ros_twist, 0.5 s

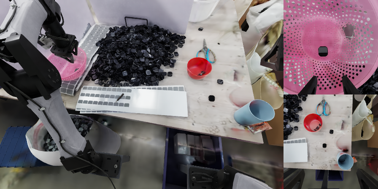R 284 -280 310, 47 -2 -88, -2 -100 1, 92. L 423 420 129, 4 15 -99, 100 -4 3, 45. Camera 56 5 553, 43 13 -90, 13 -99 -8

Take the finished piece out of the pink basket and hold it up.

right_twist: {linear: {x: 0.000, y: 0.000, z: 0.000}, angular: {x: 0.00, y: 0.00, z: 0.00}}
right_gripper: {position: 0.092}
left_twist: {linear: {x: 0.001, y: 0.000, z: -0.001}, angular: {x: 0.00, y: 0.00, z: 0.01}}
left_gripper: {position: 0.044}
